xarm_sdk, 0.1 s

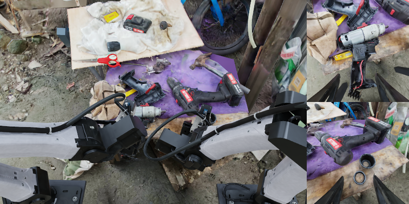R 232 -152 49, 81 -30 -51, -33 -94 2, 59. L 188 87 68, 59 -15 -79, -30 -95 -4, 71. Camera -117 -5 703, 56 1 -83, 2 -100 0
right.set_servo_cartesian([231.7, -152.1, 49.4, 177.4, -59.5, -17.1])
right.set_gripper_position(544)
left.set_servo_cartesian([188.4, 86.9, 67.9, -177.0, -37.6, -19.0])
left.set_gripper_position(654)

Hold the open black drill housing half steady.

right.set_servo_cartesian([234.1, -153.4, 43.7, 177.8, -59.7, -17.7])
right.set_gripper_position(537)
left.set_servo_cartesian([189.3, 86.3, 64.5, -177.2, -37.6, -18.6])
left.set_gripper_position(647)
